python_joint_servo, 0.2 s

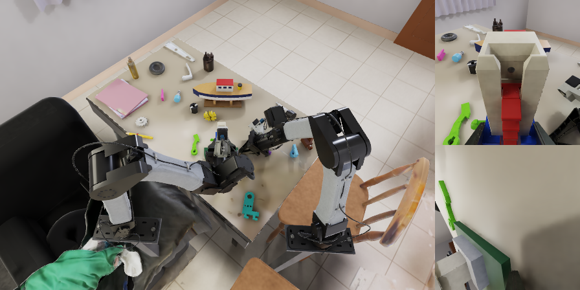R joints 21 113 56 -11 -44 32, 314 -63 11, 0 75 -67, -4 -67 -75, 0. L joints -70 101 50 7 -68 -41, 272 15 135, 96 6 -26, 6 -100 0, 40. Camera -189 0 857, 53 3 -85, 5 -100 -1
right.servo_j([0.369, 1.981, 0.983, -0.187, -0.773, 0.567])
right.gripper.move(0.000)
left.servo_j([-1.223, 1.757, 0.870, 0.129, -1.186, -0.724])
left.gripper.move(0.040)

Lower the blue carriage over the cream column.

left.servo_j([-1.225, 1.777, 0.858, 0.150, -1.181, -0.721])
left.gripper.move(0.038)
